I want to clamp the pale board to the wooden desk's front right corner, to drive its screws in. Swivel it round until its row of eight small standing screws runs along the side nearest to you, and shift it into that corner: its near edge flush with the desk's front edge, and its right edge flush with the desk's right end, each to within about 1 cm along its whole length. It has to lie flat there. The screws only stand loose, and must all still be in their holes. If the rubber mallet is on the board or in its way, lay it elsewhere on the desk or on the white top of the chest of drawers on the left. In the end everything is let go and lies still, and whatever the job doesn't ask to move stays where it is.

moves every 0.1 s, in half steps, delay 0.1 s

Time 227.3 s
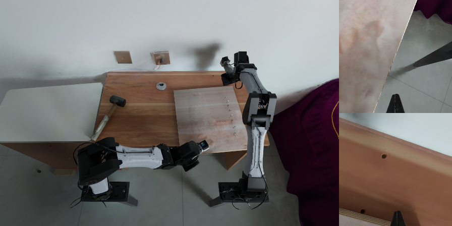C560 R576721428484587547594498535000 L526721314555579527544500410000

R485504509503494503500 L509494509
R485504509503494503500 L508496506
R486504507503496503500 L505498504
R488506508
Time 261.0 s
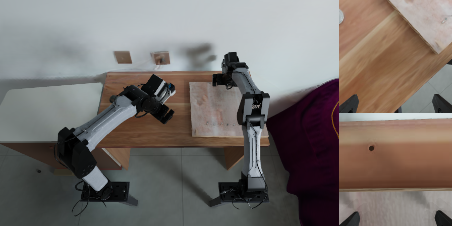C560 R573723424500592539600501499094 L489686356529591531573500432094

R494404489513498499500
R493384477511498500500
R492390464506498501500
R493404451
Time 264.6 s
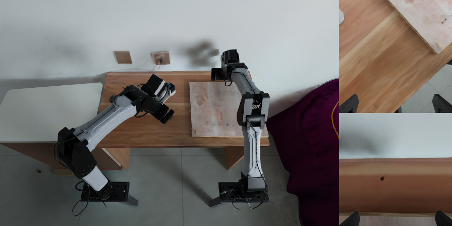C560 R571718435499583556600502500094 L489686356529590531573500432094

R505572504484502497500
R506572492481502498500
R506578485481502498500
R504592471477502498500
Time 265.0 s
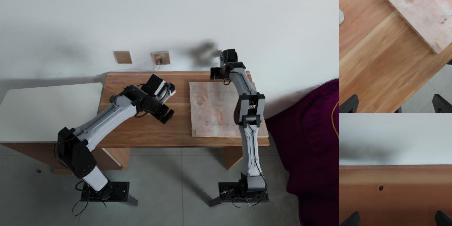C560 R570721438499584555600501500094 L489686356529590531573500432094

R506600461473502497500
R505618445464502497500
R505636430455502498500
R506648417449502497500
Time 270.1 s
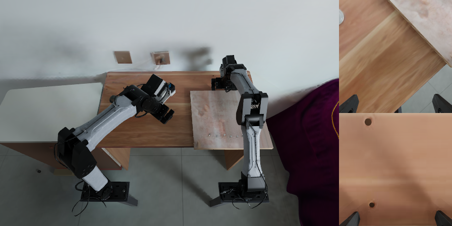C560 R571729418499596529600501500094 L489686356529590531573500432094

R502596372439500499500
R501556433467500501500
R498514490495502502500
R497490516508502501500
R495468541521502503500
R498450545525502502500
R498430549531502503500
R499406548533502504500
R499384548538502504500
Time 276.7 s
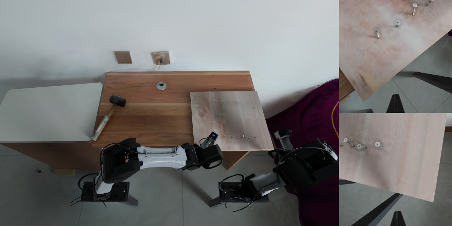C560 R613722319465584542594529519000 L537719319535583544579500438000

R491494500 L496504498
R494496499
R496496498
hold
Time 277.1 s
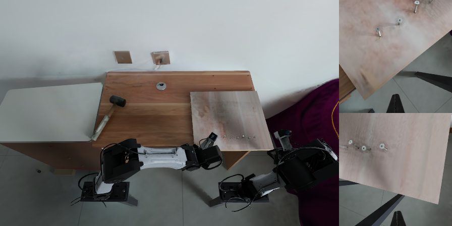C560 R612722320464583543593531520000 L537720319534583544579501438000

hold
hold
hold
hold
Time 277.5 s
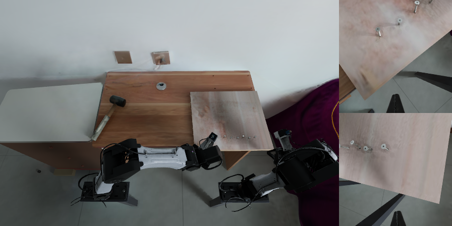C560 R612721320464583543593531520000 L537720319534583544579501438000

R503518499 L500516500
R502532496 L500532500
R502566501 L499564502
R507592505 L501588503
R512584516 L504574511
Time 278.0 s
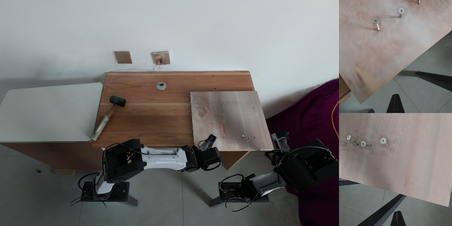C560 R610726319462582542592533519000 L536726319533583544579502438000

R519564526503502493500 L509550519
R524532535507502490500 L515512526502500490500
R520518535506502492500 L516494529502502490500
R516508533503502493500 L511486535
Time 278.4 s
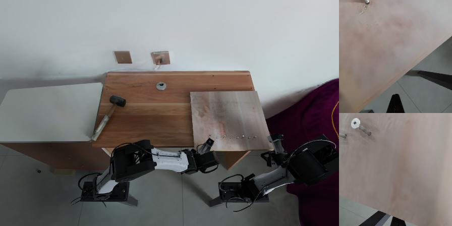C560 R610735321462582542593532520000 L536735319533583544579502438000

R514502532501504494500 L507484538499500497500
R514496537498504490500 L508478541495500502500
R521490542498506486500 L516470544492500503500
R525486548497504481500 L513470550491500505500
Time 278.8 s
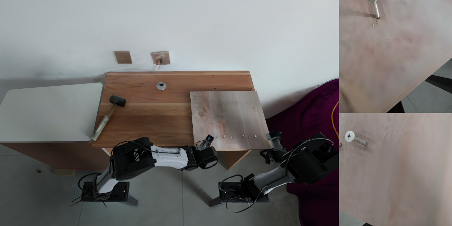C560 R610735324463584541593532519000 L536734323533584544579501439000

R528484550496504479500 L506474551490500507500
R539486550505504478500 L498486549497498507500
R546488553513504480500 L495492550505496504500
R551490549517504481500 L493496545508494501500
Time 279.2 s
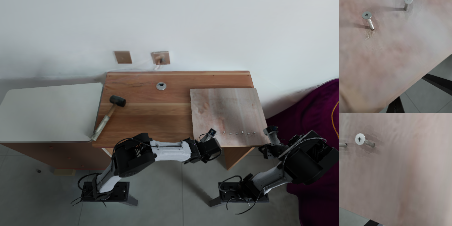C560 R609734328466586538594528519000 L538732327531586541579500439000

R549490548520502480500 L493496545510492502500
R549490548520502480500 L493496545508492501500
R549490548520502480500 L493496545508492501500
R549490548520502480500 L493494545509492500500
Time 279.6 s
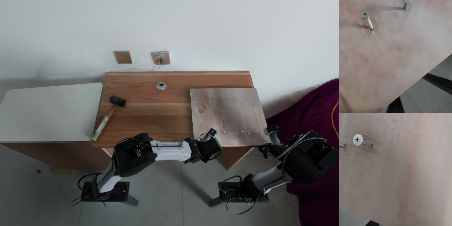C560 R609734328467586538594529518000 L538732328531586541579501439000

R549490548520500480500 L493494545509492500500
R536496527507500484500 L491500525501498503500
R524502504496500489500 L489504504493502506500
R521500483493500490500 L490502478489504506500
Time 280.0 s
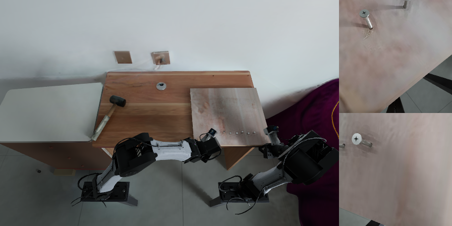C560 R609734328467586538594529517000 L538732328530586540579501438000

R517498462492502492500 L489498456489504506500
R515470452492500492500 L489468445491504505500
R507442444492500494500 L494438434492504503500
R498404451493496497540 L498388436493504501540
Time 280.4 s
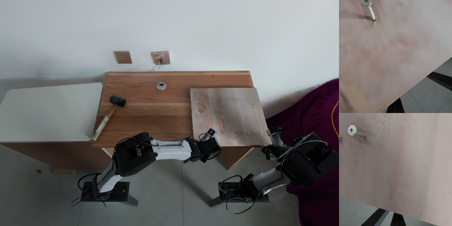C560 R611732326470587539595526515000 L536733328528588539579502439000

R496376459492496499540 L507340440493504495540
R493374466490496502540 L509320454494504493540
R483384464489496506540 L499330462495502496540
R476404465484496511540 L484364462493504501540
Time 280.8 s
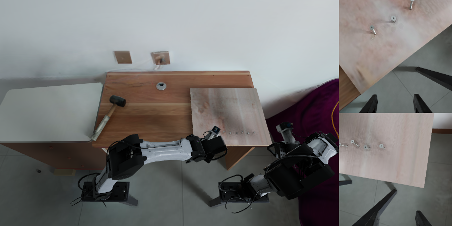C560 R614711323475588541597520516056 L539714323529587539579501439056

R476412470484498511529 L475390458492504508529
R481444474487498510513 L473428457491506509512
R485472476489498506505 L479450458491506505505
R484496477489498506500 L483470460492506503500
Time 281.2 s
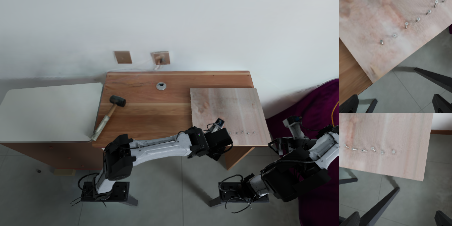C560 R613698322472588540596523517094 L538700323528588540580502440094

R493500482490498502500 L487474461493506501500
R500500485492498499500 L493472462492506499500
R501500487493498497500 L496470463493506497500
R504500491495500498500 L499470469493506495500
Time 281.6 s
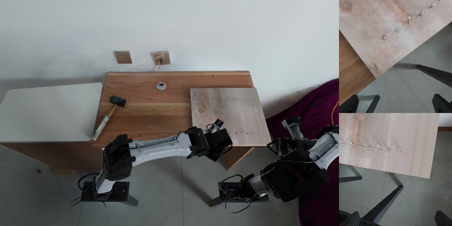C560 R611698320469588537595526517094 L536700322525589538579504439094

R505500493 L503472479496504494500
R504498495 L503482488496502494500
R503500499 L502496495
L502506496
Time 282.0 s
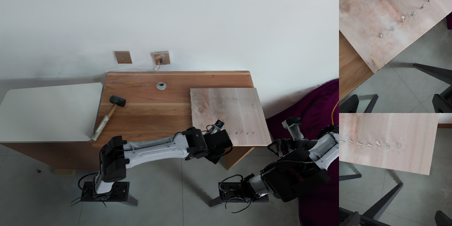C560 R612698319470589535595526516094 L536696319528589536578501438094

L501508498
L500508500
L499508502
L499508502
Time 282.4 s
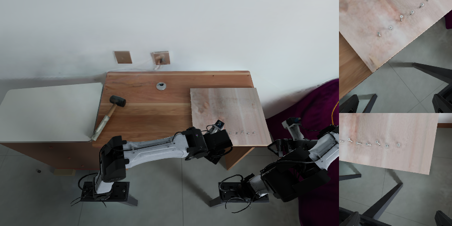C560 R612698319470589535595526516094 L536696318529589535578500438094

L499508502
L499508502
L499508502
L501506503
L501504503
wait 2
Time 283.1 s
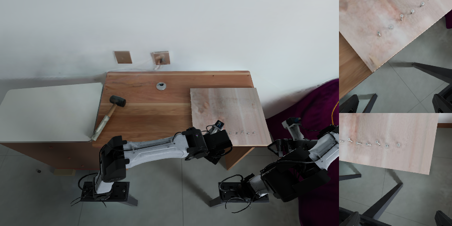C560 R612698319470589535595526516094 L536696318528589535578500438094

hold
hold
hold
hold
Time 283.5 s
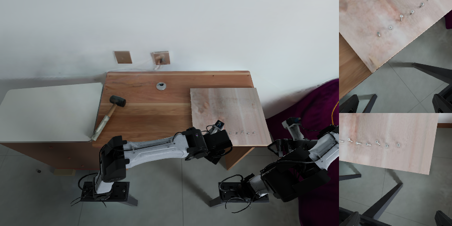C560 R612698319470589535595525516094 L536696318529589536578500438094

hold
hold
hold
hold
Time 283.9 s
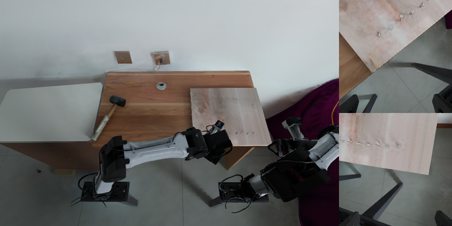C560 R612698319471589535595525516094 L536696318529589536578500438094

hold
hold
hold
hold
